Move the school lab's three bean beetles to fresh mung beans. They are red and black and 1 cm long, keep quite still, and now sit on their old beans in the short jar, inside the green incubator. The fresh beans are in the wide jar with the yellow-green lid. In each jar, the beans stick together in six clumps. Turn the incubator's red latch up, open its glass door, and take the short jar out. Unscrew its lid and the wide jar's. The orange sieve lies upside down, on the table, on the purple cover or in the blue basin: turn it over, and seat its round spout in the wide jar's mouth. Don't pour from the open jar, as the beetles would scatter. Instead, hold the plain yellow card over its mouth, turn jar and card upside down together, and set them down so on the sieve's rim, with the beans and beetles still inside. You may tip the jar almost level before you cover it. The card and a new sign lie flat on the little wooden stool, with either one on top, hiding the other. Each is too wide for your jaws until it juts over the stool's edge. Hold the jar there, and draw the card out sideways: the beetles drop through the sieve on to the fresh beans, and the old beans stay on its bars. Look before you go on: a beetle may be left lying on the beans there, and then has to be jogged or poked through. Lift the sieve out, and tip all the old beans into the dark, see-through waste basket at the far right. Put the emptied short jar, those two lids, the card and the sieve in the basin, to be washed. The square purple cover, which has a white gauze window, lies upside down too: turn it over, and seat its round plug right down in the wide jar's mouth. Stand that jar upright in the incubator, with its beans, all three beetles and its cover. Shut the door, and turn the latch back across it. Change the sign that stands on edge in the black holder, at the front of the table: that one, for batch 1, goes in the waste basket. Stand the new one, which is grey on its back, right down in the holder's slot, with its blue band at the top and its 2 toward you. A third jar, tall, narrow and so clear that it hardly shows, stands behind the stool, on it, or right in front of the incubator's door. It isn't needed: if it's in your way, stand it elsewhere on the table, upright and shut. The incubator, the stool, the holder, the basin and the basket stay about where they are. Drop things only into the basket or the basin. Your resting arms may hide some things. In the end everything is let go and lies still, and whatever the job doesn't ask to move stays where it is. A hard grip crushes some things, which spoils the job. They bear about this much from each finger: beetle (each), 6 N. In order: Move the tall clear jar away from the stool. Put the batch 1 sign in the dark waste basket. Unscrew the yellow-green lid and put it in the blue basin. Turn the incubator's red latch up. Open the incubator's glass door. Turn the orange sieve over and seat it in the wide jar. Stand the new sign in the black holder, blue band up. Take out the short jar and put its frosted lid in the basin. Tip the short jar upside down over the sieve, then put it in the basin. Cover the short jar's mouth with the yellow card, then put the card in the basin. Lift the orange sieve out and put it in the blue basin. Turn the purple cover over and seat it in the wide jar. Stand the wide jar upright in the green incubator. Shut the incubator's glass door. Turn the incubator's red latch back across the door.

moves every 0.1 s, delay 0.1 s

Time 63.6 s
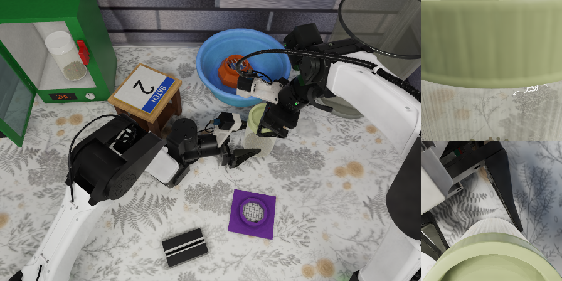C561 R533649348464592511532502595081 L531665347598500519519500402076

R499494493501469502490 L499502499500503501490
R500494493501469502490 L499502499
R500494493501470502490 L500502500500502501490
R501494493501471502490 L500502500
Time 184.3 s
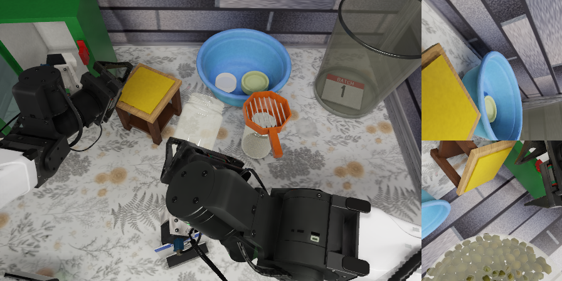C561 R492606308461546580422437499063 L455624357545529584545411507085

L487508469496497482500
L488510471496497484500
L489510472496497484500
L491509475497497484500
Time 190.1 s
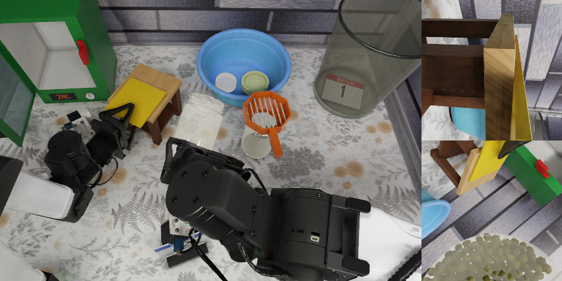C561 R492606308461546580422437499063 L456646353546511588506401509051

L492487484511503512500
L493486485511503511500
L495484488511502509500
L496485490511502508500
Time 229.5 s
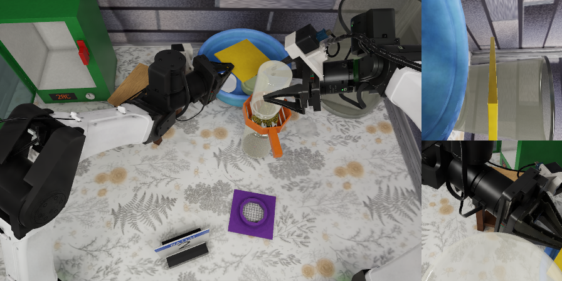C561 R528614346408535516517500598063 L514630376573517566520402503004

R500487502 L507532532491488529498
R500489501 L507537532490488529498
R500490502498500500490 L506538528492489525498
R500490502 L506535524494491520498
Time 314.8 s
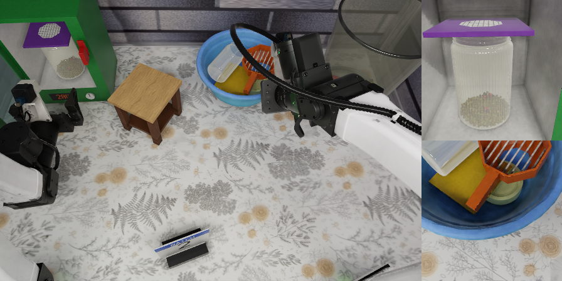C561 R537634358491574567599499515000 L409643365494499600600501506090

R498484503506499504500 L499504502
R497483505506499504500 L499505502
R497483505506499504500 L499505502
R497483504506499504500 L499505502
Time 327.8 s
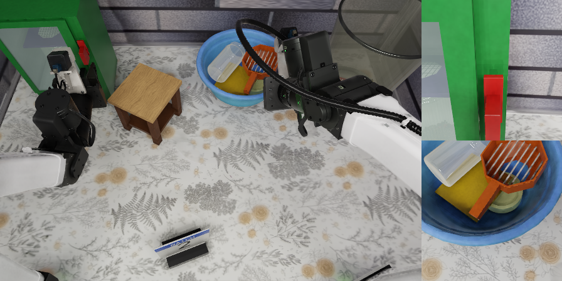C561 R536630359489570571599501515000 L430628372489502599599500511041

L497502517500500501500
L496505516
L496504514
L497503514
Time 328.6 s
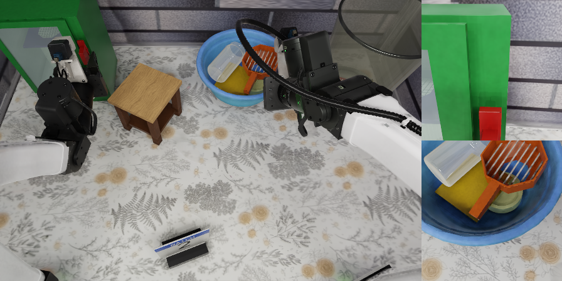C561 R536630359489570571599501515000 L430625378489499599599499511041

L497508507
L497507507
L496506506
L497502504
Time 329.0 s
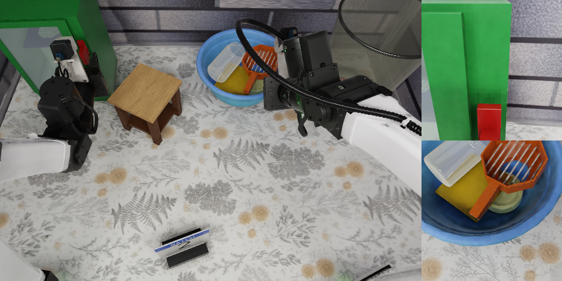C561 R536630359489570571599501515000 L429627379489500599599500511041

L498500502
hold
hold
hold
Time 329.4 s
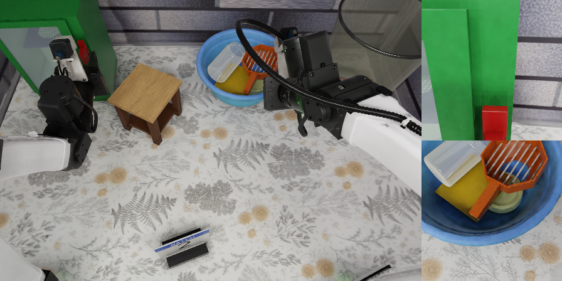C561 R536630359489570571599501515000 L429627380488500599599500512041

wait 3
L500500500500501500460
L500499500500501500460
L500499500500501500479
L500500499500500500491
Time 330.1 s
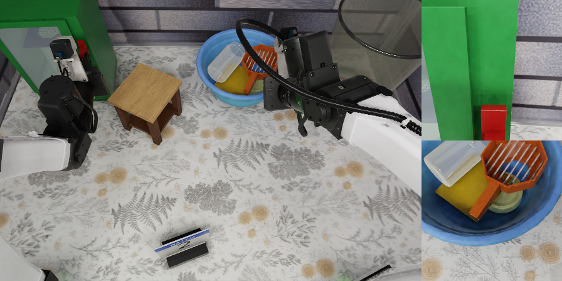C561 R536630359489570571599501515000 L429627380488500599599500512010

L500500499500500500491
L500499499500500500491
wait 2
L500500499502500491491
L500499499503500482491
L500500499505501462491
L500500499507501447491
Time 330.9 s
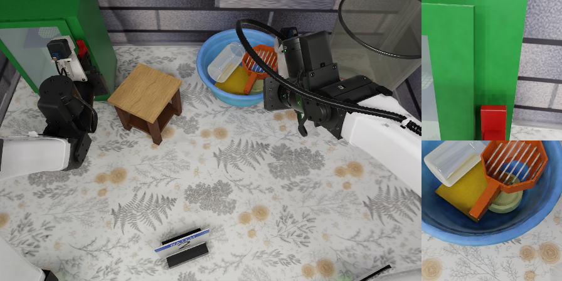C561 R536630359489570571599501515000 L429627380489500599599491511010

L500499499508501433491
L500500499509501426491
L500500499510501421491
L500500499510501419491
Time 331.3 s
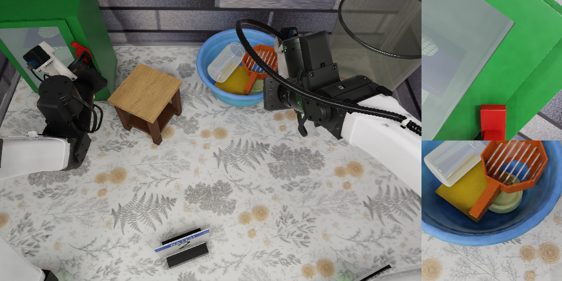C561 R536630359489570571599501515000 L429627380489500599577437509010

L500500499509501426491
L500499499508501434491
L500500499506500450491
L500500499505500463491
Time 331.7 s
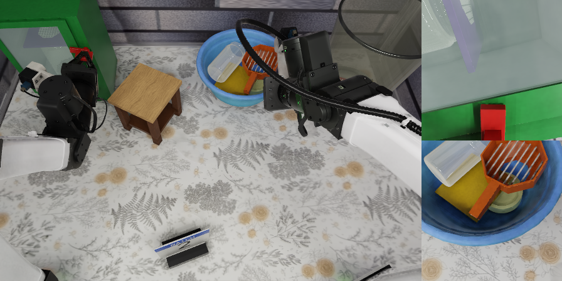C561 R536630359489570571599501515000 L429628380490501599519402503010

L500500499503500477491
L500500499502500487491
L500500499501500493491
L500499499501500494491
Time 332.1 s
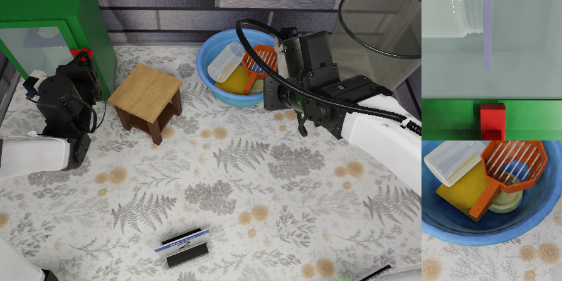C561 R536630359489570571599501515000 L429628380490501599499400501010

L500500499501499494536
L500499499501499494536
L500496495502499496528
L500494490503499499500
L502494478
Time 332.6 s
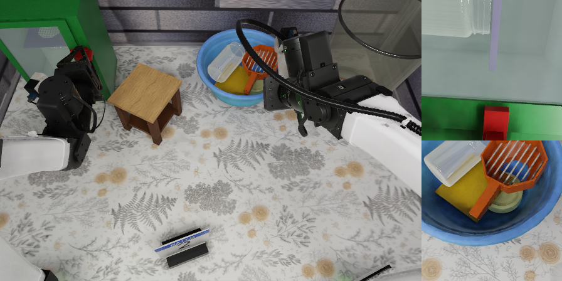C561 R536630359489570571599501515000 L428628380489500599492400500045

L502494467502498502500
L503490471503499502500
L504483472505499502500
L503485475504499503500
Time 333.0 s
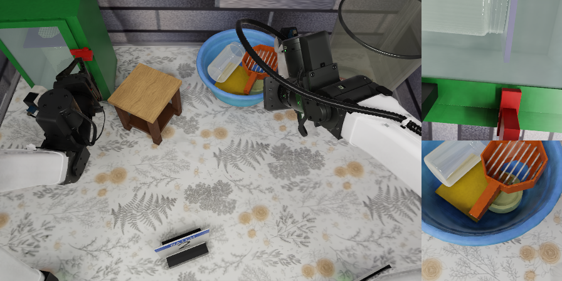C561 R536630359489570571599501515000 L428630373488502599491400501045

L503491473502500503500
L503490476502500503500
L502491480502500503500
L502492483502500503500
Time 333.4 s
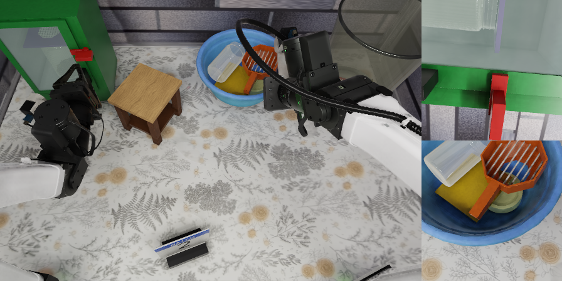C561 R536630359489570571599501515000 L429628366487501599490400500045

L502494487502500503500
L503494488502500504500
L503495487501501504500
L504495486501501504500
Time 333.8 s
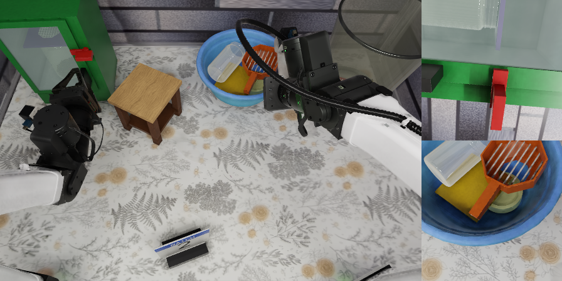C561 R536630359489570571599501515000 L429629364487501599490400500045

L503495485501501504500
L504495489501501504500
L502495491501501504500
L502494493501501504500
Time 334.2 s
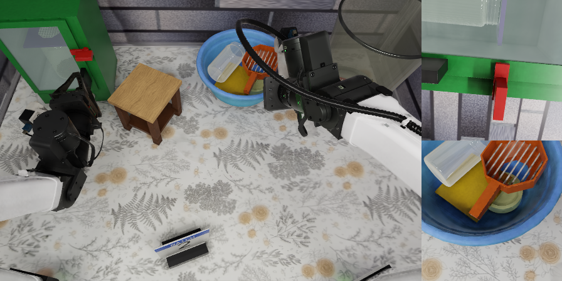C561 R536630359489570571599501515000 L430629361488502599490400500045

L501494493501501504500
L501495494501501504500
L502496494500501504500
L502497495500500504500
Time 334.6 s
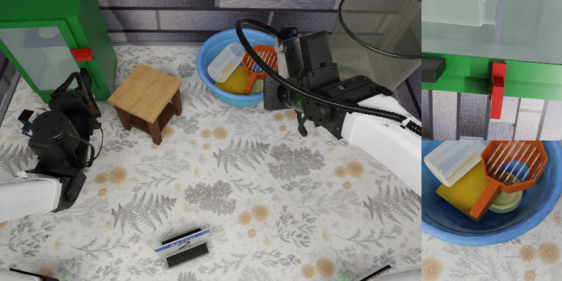C561 R536630359489570571599501515000 L430628361488501599490400500045

L502497497500500503500
L501501499
L499503500
L499503500
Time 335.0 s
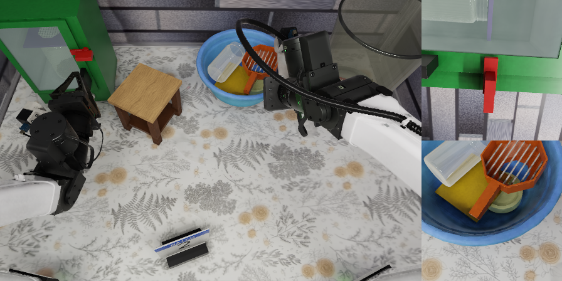C561 R536630359489570571599501515000 L431627360489500599493400499045

L499503500
L499502500
hold
hold
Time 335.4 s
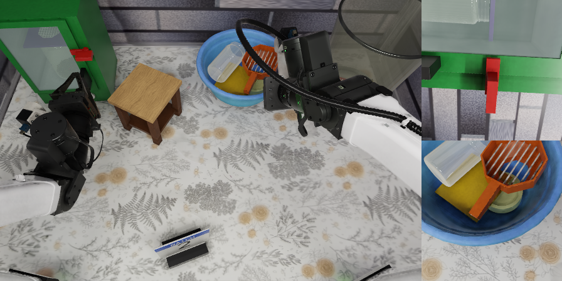C561 R536630359489570571599501515000 L430627360489500599494400499045

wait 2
R500500500500500500540
R500500500500500500540
R500500500500500500536
R500500500500500500511
R500500500500500500506
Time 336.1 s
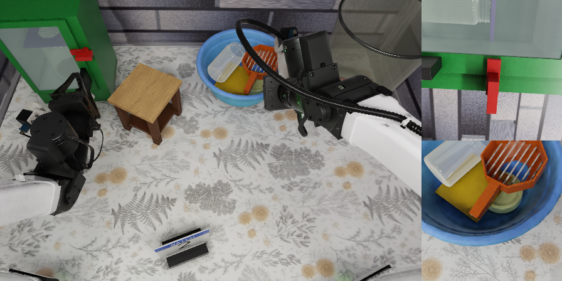C561 R536630359489570571599501515047 L430628360488500599494400500045

hold
hold
hold
hold
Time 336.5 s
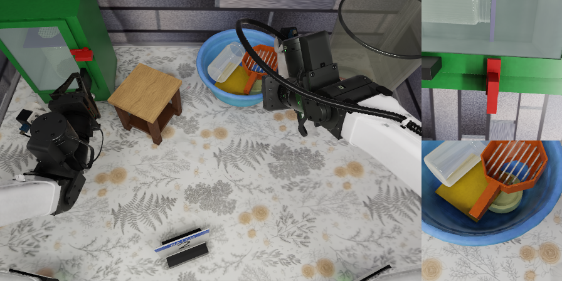C561 R536630359489570571599501515050 L430628360488500599494400500045

hold
hold
hold
hold
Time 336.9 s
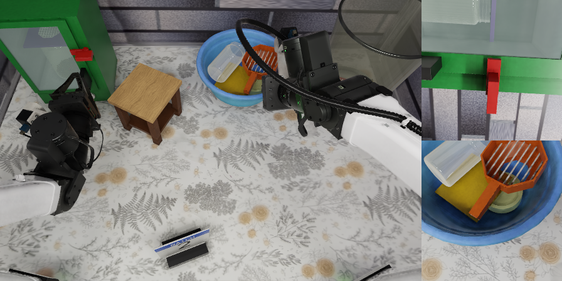C561 R536630359489570571599501515050 L430628360488500599493400500045

hold
hold
hold
hold
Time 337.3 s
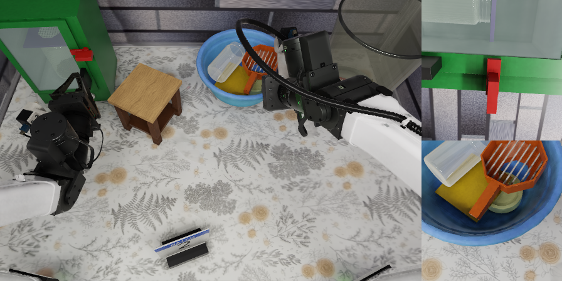C561 R536630359489570571599501515050 L430628360488500599493400500045

done
